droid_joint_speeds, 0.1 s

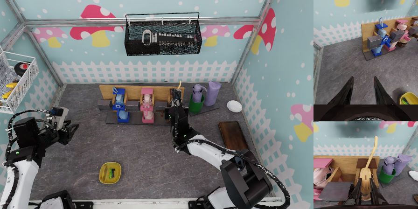R joints 31 83 44 27 32 5, 415 -160 218, 98 -3 -19, -3 -100 3, 17. L joints 17 52 42 -25 36 23, 297 290 211, 80 -37 -47, -42 -91 0, 43. Camera -116 -70 882, 61 0 -79, -1 -100 0

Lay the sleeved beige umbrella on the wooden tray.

[0.04, -0.09, 0.02, 0.00, 0.05, -0.03, 1.00, 0.00, 0.00, 0.00, 0.00, 0.00, 0.00, 0.56]
